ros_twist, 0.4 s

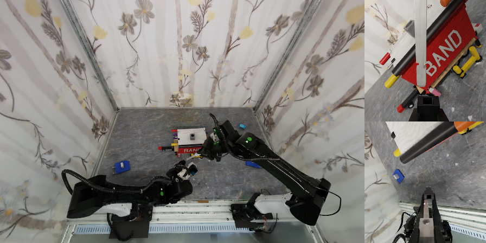R 209 -36 252, 19 62 -76, -36 -68 -64, 15. L 194 53 157, 92 -24 -30, -38 -68 -62, 19. Camera -127 63 893, 64 -2 -77, -1 -100 1

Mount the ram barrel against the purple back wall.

right_twist: {linear: {x: -0.001, y: 0.000, z: -0.001}, angular: {x: 0.00, y: 0.00, z: 0.00}}
right_gripper: {position: 0.000}
left_twist: {linear: {x: 0.000, y: -0.001, z: 0.000}, angular: {x: 0.00, y: 0.00, z: 0.00}}
left_gripper: {position: 0.008}
